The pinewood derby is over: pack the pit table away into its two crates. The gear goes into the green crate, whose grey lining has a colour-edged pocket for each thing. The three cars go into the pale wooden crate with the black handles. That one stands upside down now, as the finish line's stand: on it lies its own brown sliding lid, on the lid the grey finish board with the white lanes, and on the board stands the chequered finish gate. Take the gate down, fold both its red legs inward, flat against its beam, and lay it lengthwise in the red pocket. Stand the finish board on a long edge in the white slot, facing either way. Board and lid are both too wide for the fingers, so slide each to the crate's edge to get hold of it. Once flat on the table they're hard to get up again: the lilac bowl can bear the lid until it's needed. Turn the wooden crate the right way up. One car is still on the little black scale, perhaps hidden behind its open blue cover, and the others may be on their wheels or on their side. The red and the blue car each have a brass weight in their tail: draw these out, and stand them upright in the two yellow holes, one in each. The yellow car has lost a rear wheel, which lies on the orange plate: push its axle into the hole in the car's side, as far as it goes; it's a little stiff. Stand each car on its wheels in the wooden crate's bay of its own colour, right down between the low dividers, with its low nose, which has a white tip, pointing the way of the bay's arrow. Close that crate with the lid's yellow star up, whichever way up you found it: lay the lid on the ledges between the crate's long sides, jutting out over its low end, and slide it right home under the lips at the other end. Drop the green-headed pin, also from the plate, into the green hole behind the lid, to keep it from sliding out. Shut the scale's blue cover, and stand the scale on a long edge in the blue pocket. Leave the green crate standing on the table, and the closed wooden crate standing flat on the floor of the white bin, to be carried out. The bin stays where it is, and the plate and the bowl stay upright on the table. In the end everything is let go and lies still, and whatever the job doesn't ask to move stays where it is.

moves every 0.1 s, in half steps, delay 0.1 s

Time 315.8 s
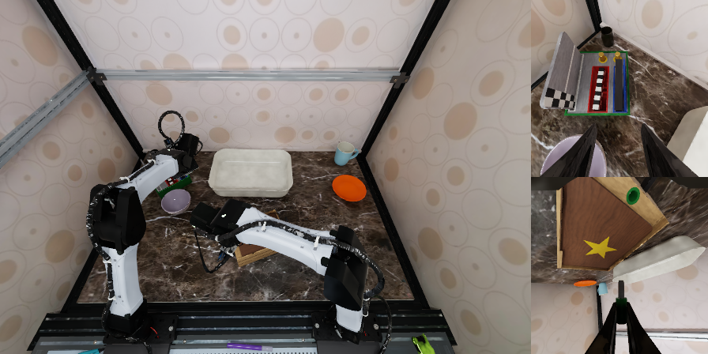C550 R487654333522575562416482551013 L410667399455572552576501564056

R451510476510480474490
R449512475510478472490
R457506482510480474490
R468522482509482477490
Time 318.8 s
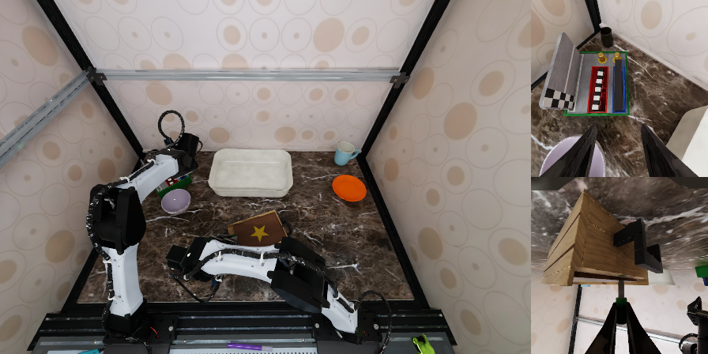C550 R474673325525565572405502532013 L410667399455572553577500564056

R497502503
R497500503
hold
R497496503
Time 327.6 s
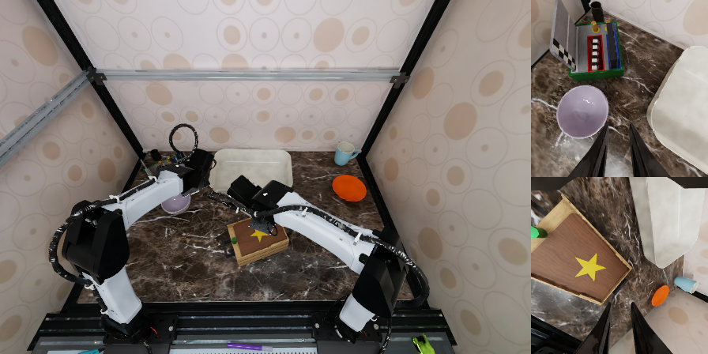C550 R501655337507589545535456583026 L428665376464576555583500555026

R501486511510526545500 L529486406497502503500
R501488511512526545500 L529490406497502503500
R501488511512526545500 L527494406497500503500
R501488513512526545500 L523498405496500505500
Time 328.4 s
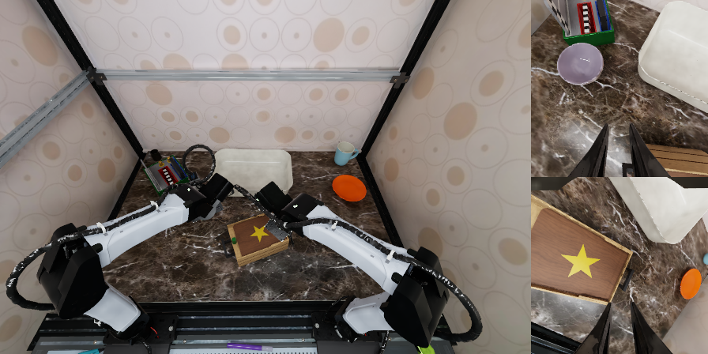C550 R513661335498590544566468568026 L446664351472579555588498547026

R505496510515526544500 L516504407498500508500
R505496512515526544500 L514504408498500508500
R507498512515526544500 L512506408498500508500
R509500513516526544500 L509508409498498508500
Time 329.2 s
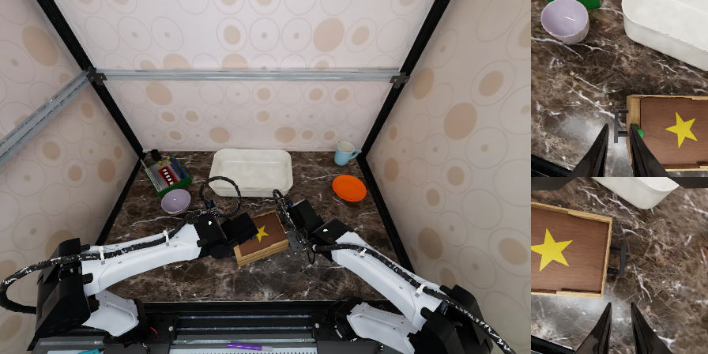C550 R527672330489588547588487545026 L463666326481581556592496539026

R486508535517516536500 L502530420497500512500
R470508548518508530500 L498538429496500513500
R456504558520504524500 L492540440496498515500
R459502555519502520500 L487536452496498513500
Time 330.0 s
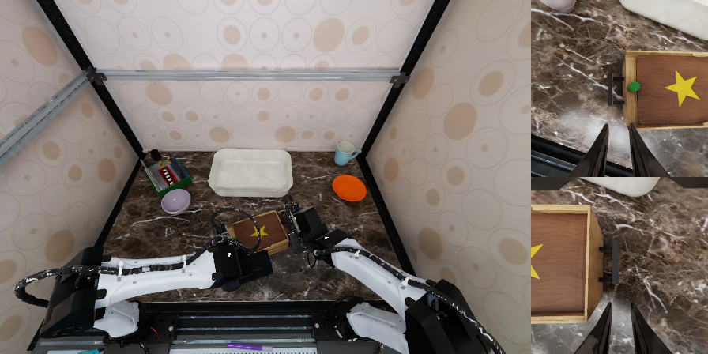C550 R528682332484586549593497536026 L472673311483582555593495536026

R477472529515500513500 L467528505499498512500
R478474527515500513500 L469526506499500512500
R480476526513498512500 L469526506498500514500
R484480520510498509500 L467528505498502516500
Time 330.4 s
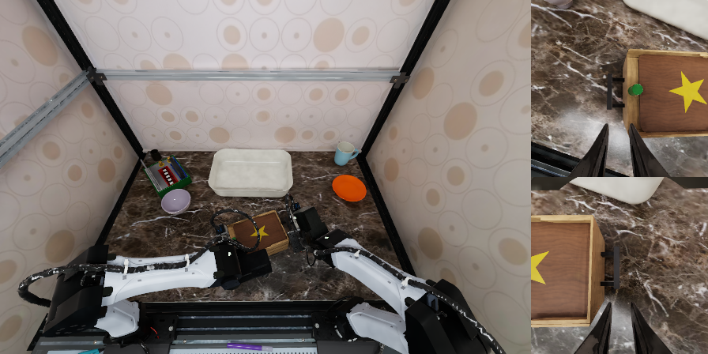C550 R527680334482584551593499536026 L472676313483582555593494537026

R488484513509498507500 L468524503498502516500
R493490509 L467518499498502516500
R496492505 L468512495498502514500
R499496502 L466512495498500516500
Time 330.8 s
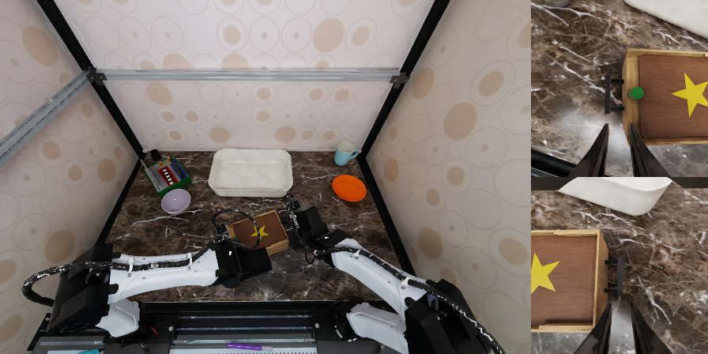C550 R525679336478581554593501536026 L472677314484582555593494537026

L466512495498500516500
L466512495498500516500
L468510495498500514500
L474504497499500512500
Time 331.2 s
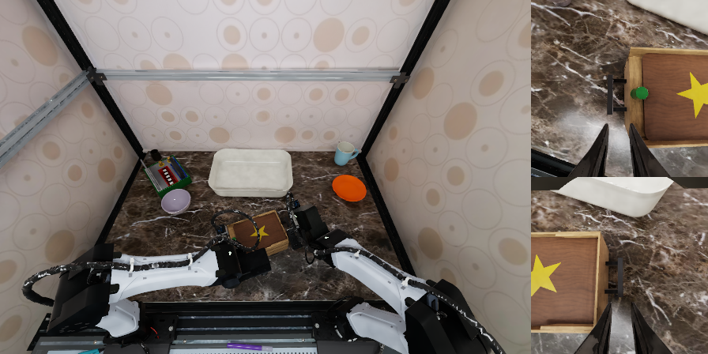C550 R525678336478581555593501536026 L470678314482582555593496537026

L484500499500500508500
L492496500
L498496501
hold
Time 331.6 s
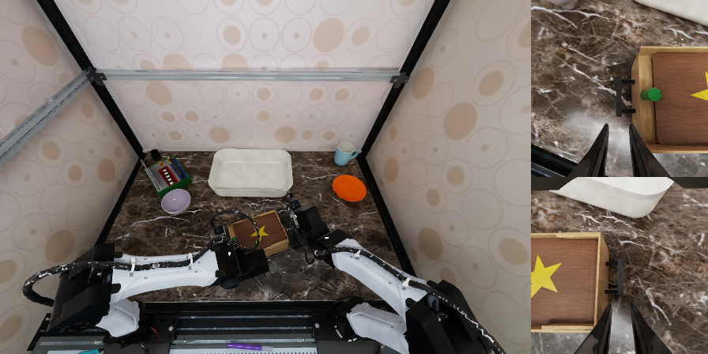C550 R525678336478581555593501536026 L467679313478581554593500537026

hold
hold
hold
hold
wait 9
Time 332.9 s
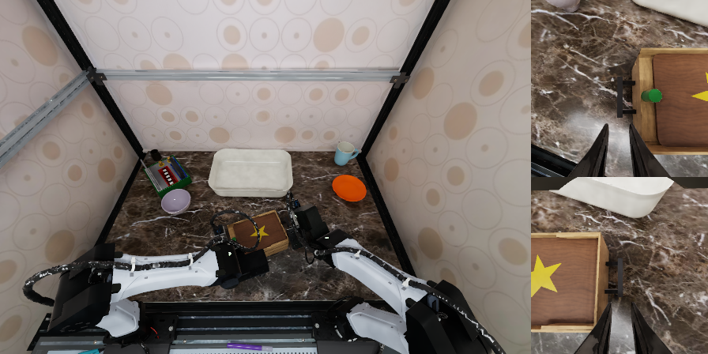C550 R525678336478581555593501536026 L467679313478581554593501537026

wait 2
R498512508 L496512507
R494522513 L492522514
R494522515 L492522514
R491526516500498500492 L486528513500502500492
R491522518502498501492 L487530511499504502492
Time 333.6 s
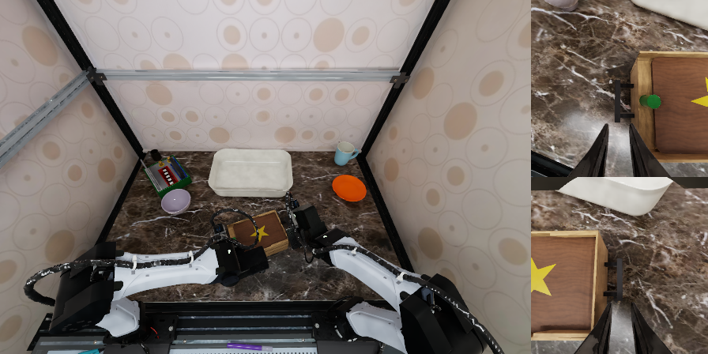C550 R525680337479581554593500536024 L467680315478581555593499538025

R491522518 L487530511499504502495
R492518514 L490524512
R492516514 L493522510
R490516514 L491524510
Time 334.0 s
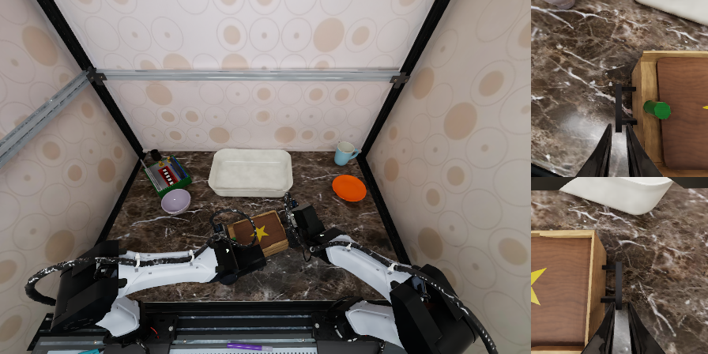C550 R524683339479581554593500536018 L466683317479581555593499537019

R490520514 L489526509
R492520514 L487526509
R493516510 L490520505
R494512507 L491516502
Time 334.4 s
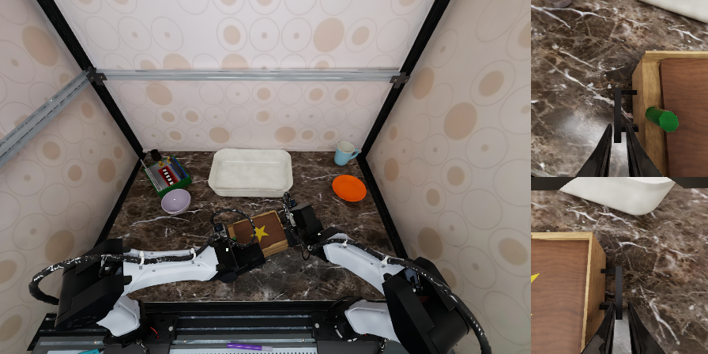C550 R524685341479581555593500536018 L466685318479581555593499537019

R495508505 L492512500
R495508503 L492512500
R495508503 L492512500
R496508501 L492512500
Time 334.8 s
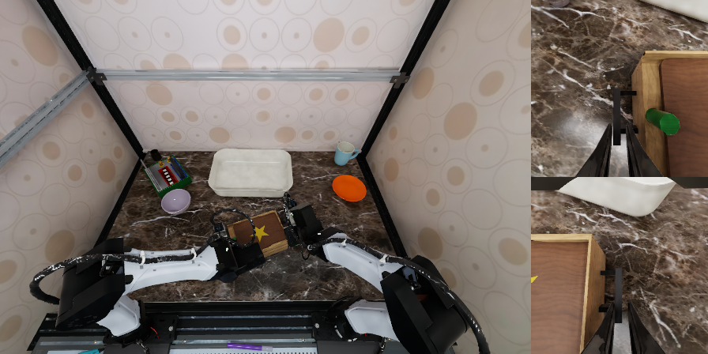C550 R524685341479581555593500536018 L466685319479581555593499536019

R496508501 L492510498
R498506499 L494506498
hold
hold
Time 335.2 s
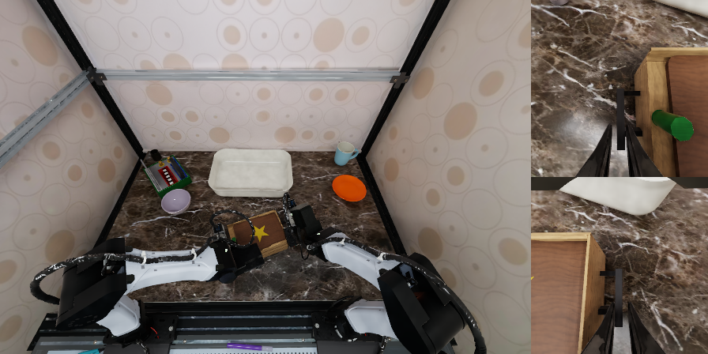C550 R523686341479581555593500537018 L465687319479581555593500536019

hold
hold
R500500500500500500482 L500498500500500500482
R500500500500500500482 L500498500500500500482
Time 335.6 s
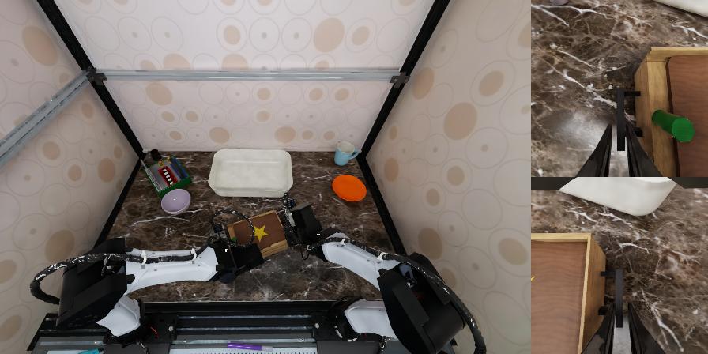C550 R523686341478581555593501537013 L465687319479581555593500536013

R504500501501502498493 L497498497499500502493
R504500501501502498493 L497500497499500502493
R504500501501502498493 L497498497499500502493
R500500500 L498498499
R497500497 L501500498
R499484498 L500482500
R498466499 L500466500
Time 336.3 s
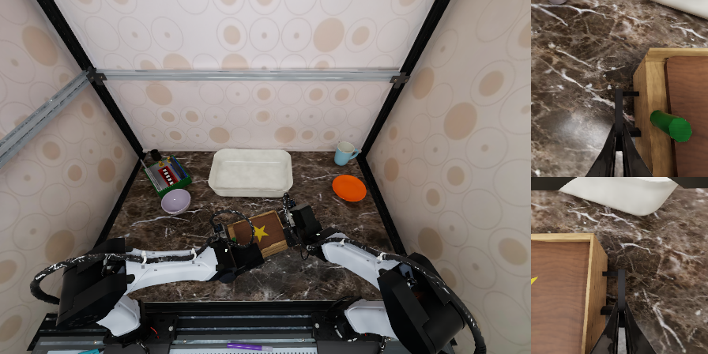C550 R523686341477581555593501537008 L465687319480581555593499536008

R498442499 L501440498
R500418500 L500420500
R498390506 L499394504
R496372507508498502493 L496378505
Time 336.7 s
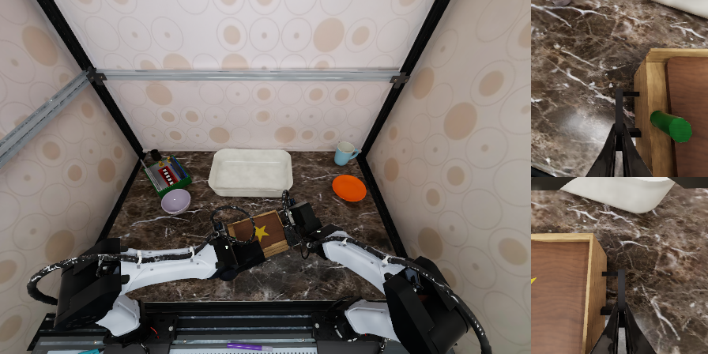C550 R523680340479583552593501536008 L466681318479583552593501536008

R495366509508498502493 L496370505506502500493
R496366507508498502493 L496370507506502500493
R497372524508502502493 L492378527506504500493
R500380537508506502493 L491386547506508500493
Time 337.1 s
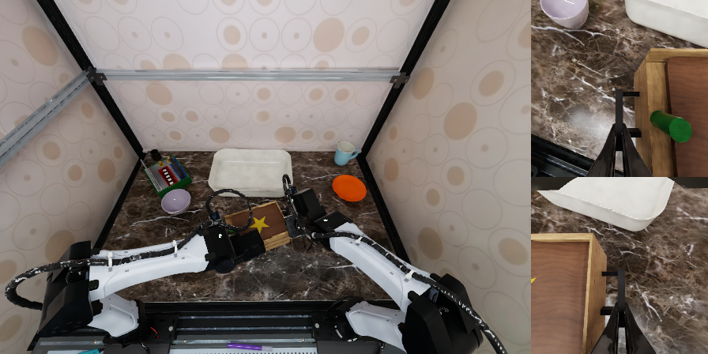C550 R523665341479583552593501536008 L465665319478583552593501537008

R497410555508510502493 L488416571506512500493
R492440564507510504493 L484444587506514500493
R492462564507510504493 L485466587504514499493
R495466567508512502493 L488472592507516498493
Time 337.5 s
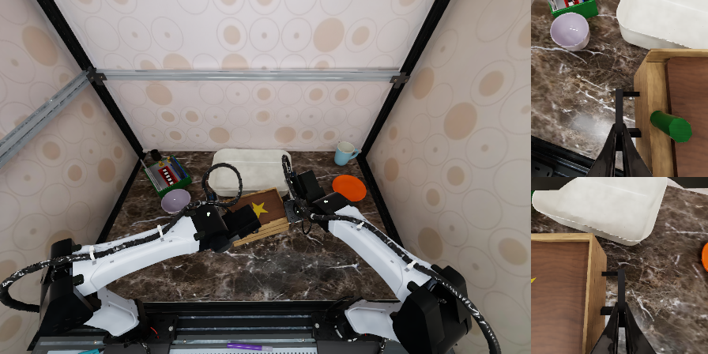C550 R521658349481584552595501532008 L463658329480583552594502533008

R498462574512512501493 L492472600509516496493
R501458577514512502493 L496470603511516497493
R502458580514512502493 L496466607511516497493
R503454584516512501493 L497464612514516496493
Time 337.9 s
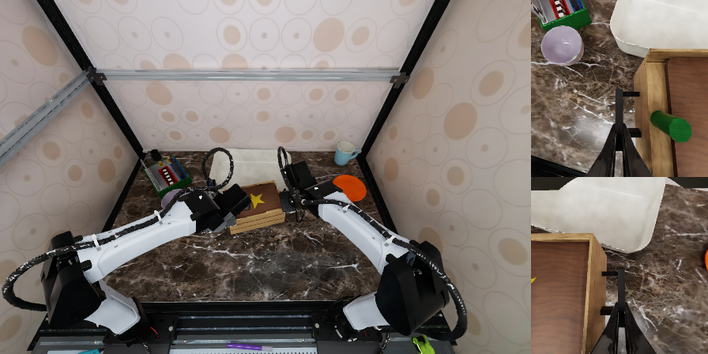C550 R519660358484585551596502526008 L460659342483584551596503527008

R501452584516512501493 L498464610514516496493
R501452584516512501493 L496464609514518496493
R502450586516514501493 L497464613514518496493
R505448585517514499493 L500462610514518496493
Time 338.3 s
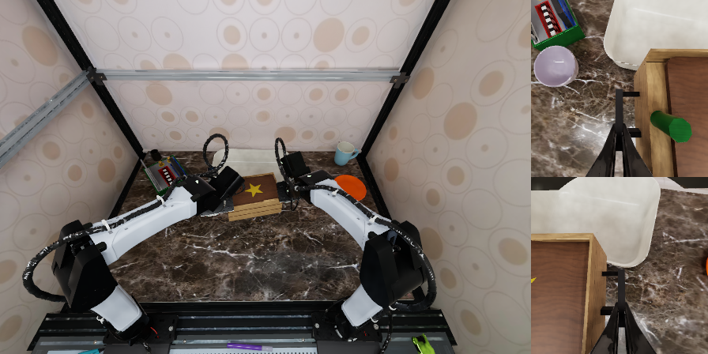C550 R518660367486585551598503522008 L458659353485584552597503523008

R505448585517514499493 L501462613514518494493
R505446585519514499493 L501460613516518494493
R506444583519514499493 L502460611516518494493
R505444585520514497493 L503458615516518494493
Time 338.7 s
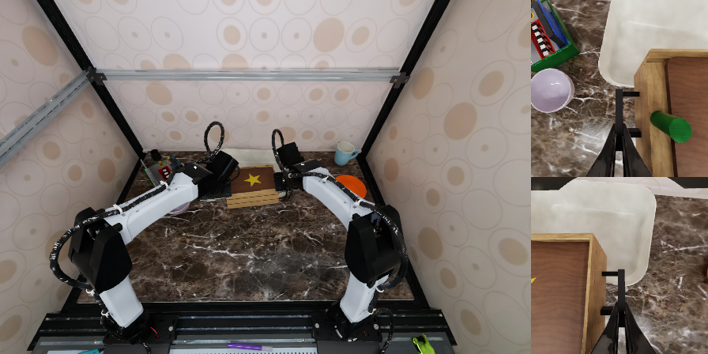C550 R516661377489585551599503516008 L456660367488585552598503517008

R504442587520514497493 L502456617516520494493
R504442587520514497493 L503456615517518492493
R503442584520514497493 L501456613517518492493
R501442584520514497493 L501456613517518492493
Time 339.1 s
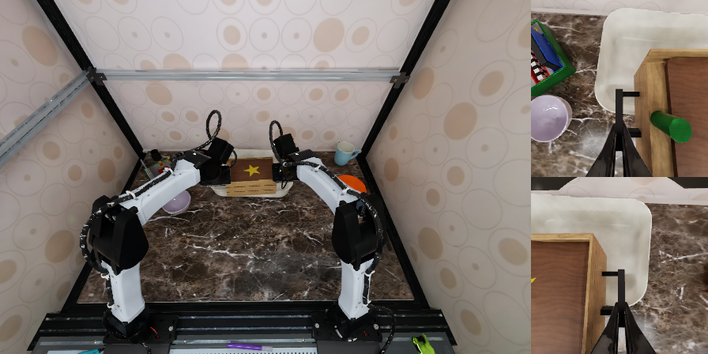C550 R515662388492585552599503510008 L454661381491585552599503511008

R502442580520514497493 L502456609517518492493
R502452580520514497493 L501466606517518492493
R503464578518514497493 L501478604515518492493
R505466564518510497493 L504480587515516492493
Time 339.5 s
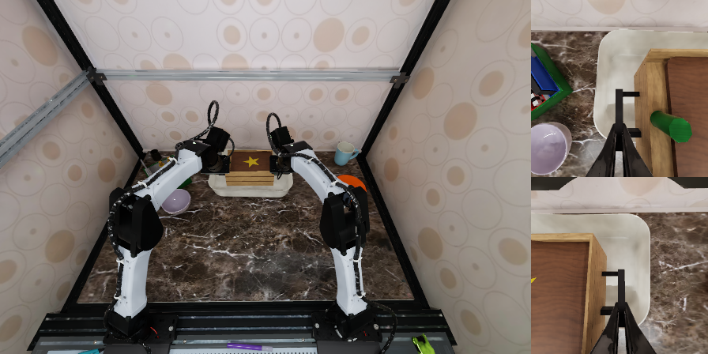C550 R514664399496585552600503503008 L452663397495585553600503504008

R507482550518508495493 L508496567515512492493
R508494538518506495493 L509508548517510492493
R507480535522504496493 L509492542519508493493
R507488535522504496493 L509498542521508493493
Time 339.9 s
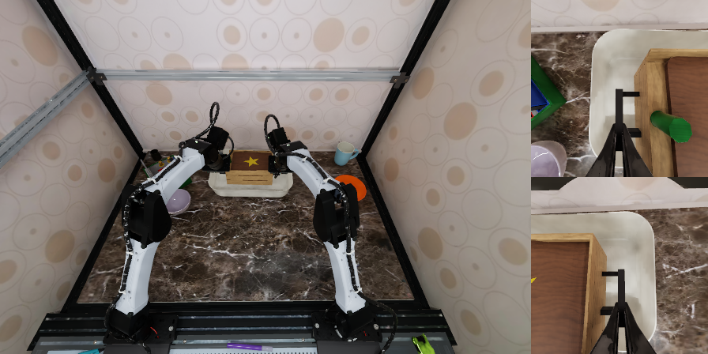C550 R514669402498586551600502500008 L452669401497586551600502502008

R507490535523504498493 L507498541521508493493
R504492537523502498493 L507500540523506494493
R504478537523502498493 L507486540523506494493
R504468538526502497493 L507478541523506494493
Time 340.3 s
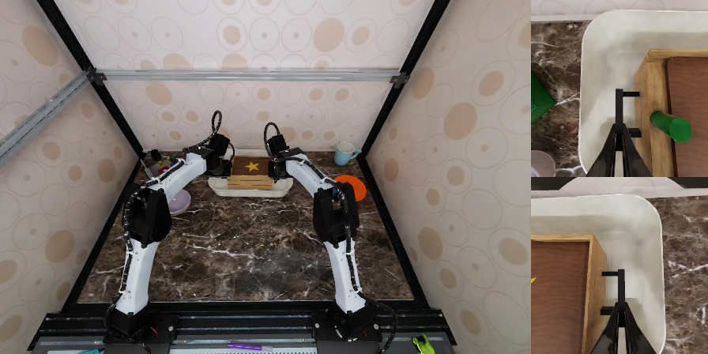C550 R514677401499587550600502500008 L452676401498587550600502501008

R505464541525502499493 L506470543524506494493
R506466539525502499493 L506474543523506494493
R506466539523502498493 L507474540523506494493
R506466539523502498493 L507474540523506494493
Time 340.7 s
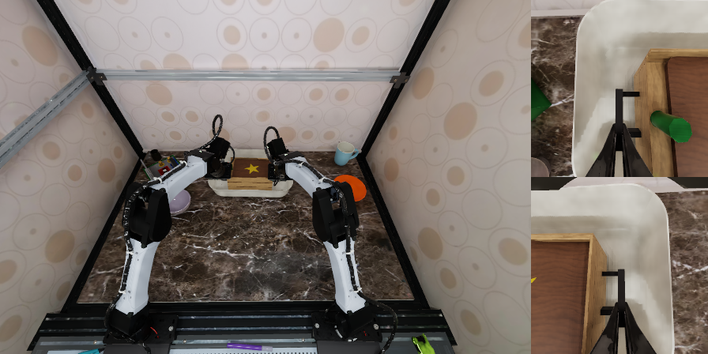C550 R514680401499586551600502500008 L452679401498586551600502501008

R506466539524502496493 L507474540523506494493
R504468537523502498493 L507474540521506493493
R506462537523502498493 L507470540521506493493
R506458537523502498493 L507464540521506493493
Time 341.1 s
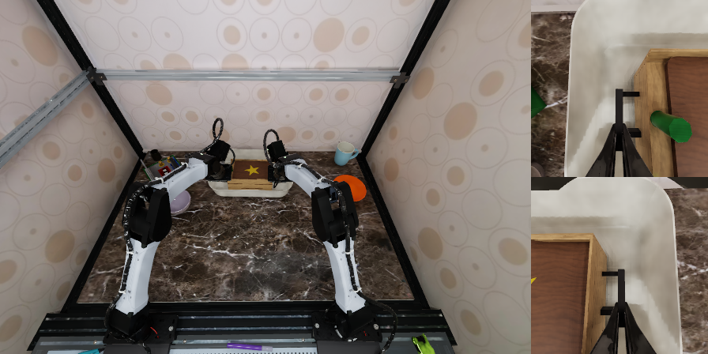C550 R514683402499586551600502500008 L452682401498586551600502501008

R506452537521502498493 L507460540521506493493
R506450537521502498493 L508458538521506493493
R506450537521502498493 L508458538521506493493
R506450537521502498493 L508460538521506493493
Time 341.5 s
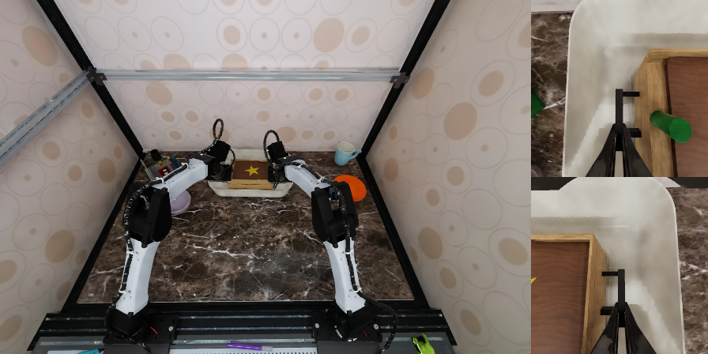C550 R514683402499586552600502499008 L452682402498586552600502500008

R505454533520500497493 L507462533518504495493
R506458524515500498493 L509468526514504496493
R505464518511500497493 L508472517509502496493
R505472512509500498493 L508478509505502495493
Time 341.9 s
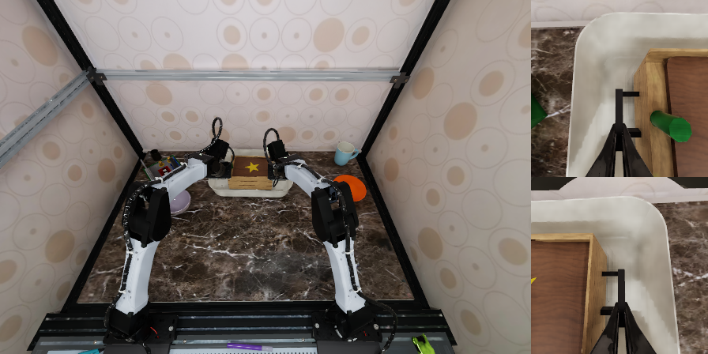C550 R514680405500582557600501499008 L452680405500582557600501499008

R504476507506500500493 L507480504
R503482505 L506484502
R503482503 L506484502
R501484502 L504486499
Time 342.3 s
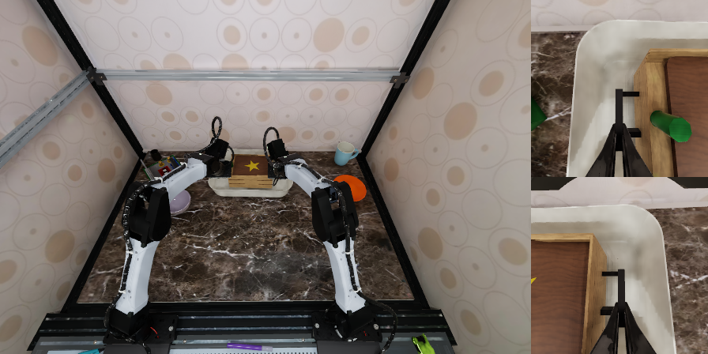C550 R514679406500581558600501499008 L452679406500581558600500499008

R502486501 L504488499
R502490501 L503494497
R500492500 L503494497
R501494498 L501496496
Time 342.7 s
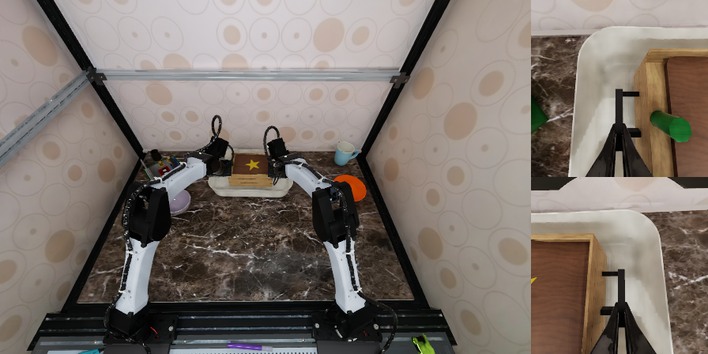C550 R514678406500581559600501499008 L452678407501581559600500499008

R501496498 L501498496
L501498496
L500500494
L499500496
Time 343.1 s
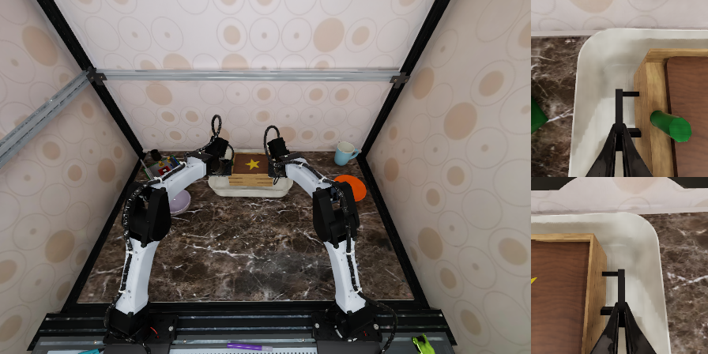C550 R514677406501580559600500499008 L453678407501581559600499499008

L499500496
R499514498 L499514496
R497526497 L501524496
R496530499 L501528496
R496536499 L501534496
R496538499 L501538496
R496540499 L501540496
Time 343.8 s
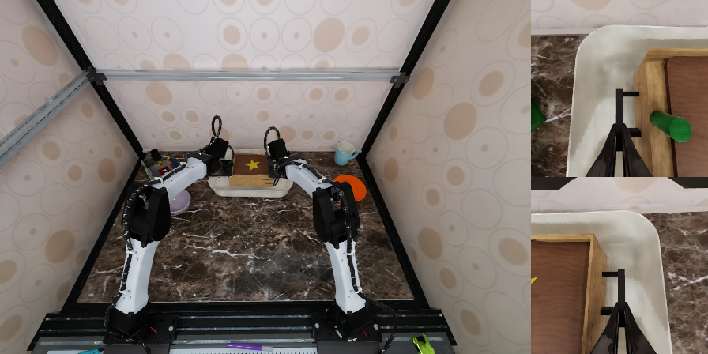C550 R515679406500580560600500499008 L453679407501581559600499499008

R496540501 L501540498
R496540501 L502540499
R494544500 L502544499
R494544500 L501544498
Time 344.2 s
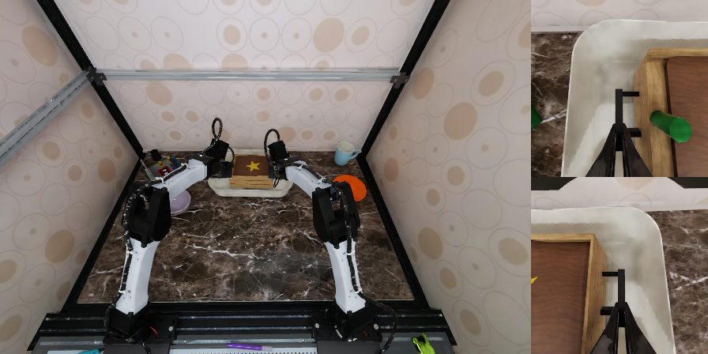C550 R515680406500580560600500499008 L453681406501581559600499499008

R494542500 L501540498
R494538500 L501536498
R494538500 L501536498
R494538500 L501536498
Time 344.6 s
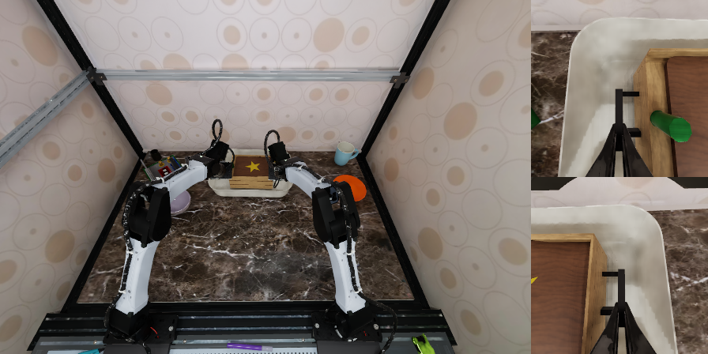C550 R515681406500580561600500499008 L453682407501581559600499499008

R494538500 L501536498
R492536498 L501534496
R492534498 L501530496
R492532498495500503493 L501526496
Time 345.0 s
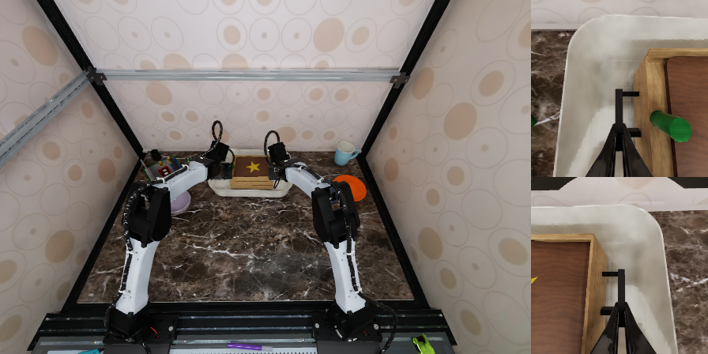C550 R515682406501579561600499500008 L453683407502580560600498499008

R494526498 L502520499
R497518497 L502514499
R497510497 L504506499
R499504498
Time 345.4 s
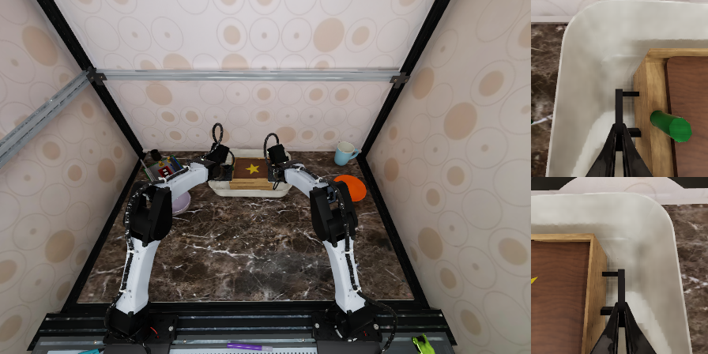C550 R514685407500580560600500500008 L452686406501581558600499500008

R499504496
R499502496
R499502498
R499502496
R499502496
R499502496
R499502496
R499502496
R499502498
R499502498
R499502498
R499502498
R501502498
R501504498 L500504500
R501506498 L500504500
R503504497498500501514 L498504501499500502514
R505504497498500501510 L494504500499500502510
R505504497498498499507 L496502501500500500508
R506508493494498498500 L494502500501494498500
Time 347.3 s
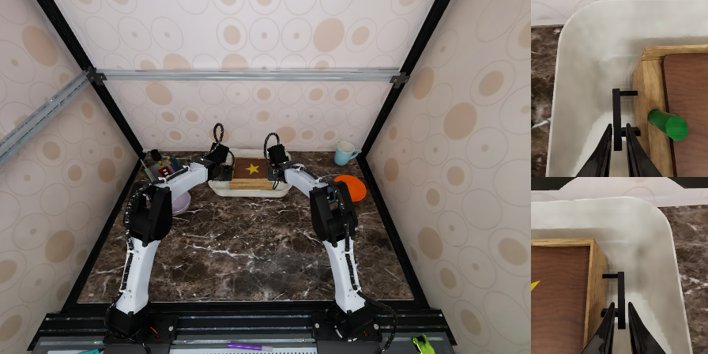C550 R514684408500579562600502498017 L453686406502581558600501495018

R502490480493496496500 L496482493501492496500
R501472469493496496500 L499462483501490496500
R501450461493496496505 L494440476501488496504
R505428454493496496505 L493418467501488496500
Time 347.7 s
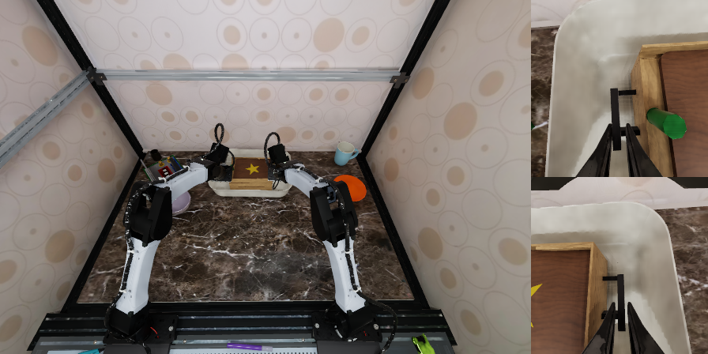C550 R514684408500579562600502498018 L453686406502582558600502494019

R504396443493496496500 L495386459504488495500
R502380434493494496500 L493366452504488495500
R502374428491494493500 L493358446502488494500
R504370428491496493500 L491358443501486496500
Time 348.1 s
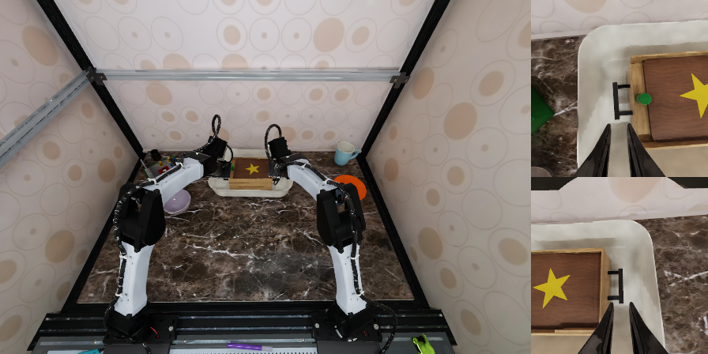C550 R514670404499578563600504498021 L453672401503581558600502493021

R507410440490496493500 L489398457501486496500
R510452451488496492500 L488440468499484498500
R512490458486496492500 L486476477497484497500
R510506463486496492500 L486490484496484499500
